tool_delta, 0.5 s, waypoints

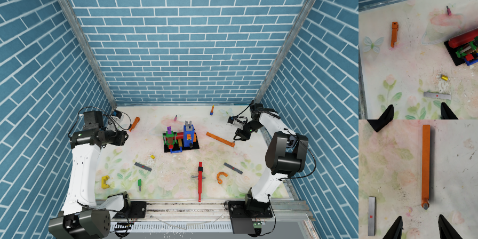R 336 738 487, -35 93 14, 50 6 87, 43. L -287 600 401, 14 79 60, 97 0 -24, 55. Camera 861, 0 77 64, 100 1 0

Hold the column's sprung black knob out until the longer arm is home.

R469512509493515494499 L500500500500500500501
